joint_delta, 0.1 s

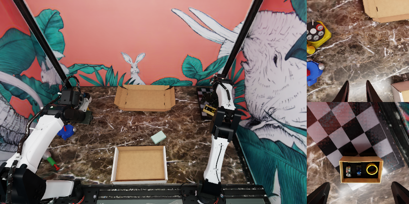R joints -14 135 129 -74 3 20, 479 -436 89, 14 -10 -98, -56 -83 1, 93. L joints -4 77 72 -54 2 4, 330 269 194, 49 -8 -87, -17 -98 0, 29. Camera -126 -58 870, 64 -1 -77, -1 -100 0

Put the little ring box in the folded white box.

R497509470540499495501 L500500500500500500501
